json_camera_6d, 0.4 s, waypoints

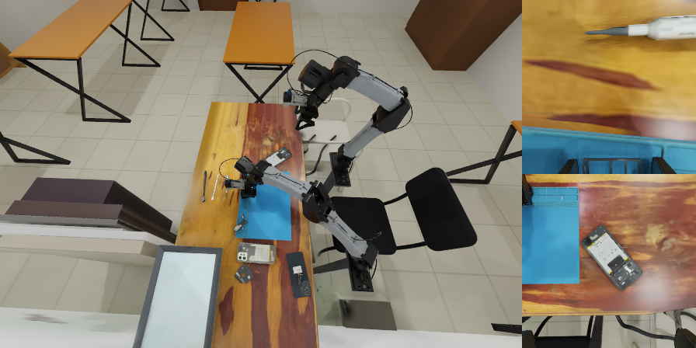R 154 -229 795, -43 43 80, 6 -87 50, 92. L -86 94 944, -37 48 79, -5 -86 50, 49. Camera 881, 0 -50 -87
{"right": {"position": [0.154, -0.229, 0.795], "rotation": [-0.902, -0.257, -0.348, 0.055, -0.866, 0.496], "gripper": 0.092}, "left": {"position": [-0.086, 0.094, 0.944], "rotation": [-0.926, -0.149, -0.348, -0.050, -0.863, 0.502], "gripper": 0.049}}

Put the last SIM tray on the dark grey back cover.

{"right": {"position": [0.154, -0.229, 0.795], "rotation": [-0.902, -0.257, -0.348, 0.056, -0.866, 0.496], "gripper": 0.092}, "left": {"position": [-0.083, 0.100, 0.949], "rotation": [-0.930, -0.146, -0.338, -0.050, -0.860, 0.508], "gripper": 0.048}}
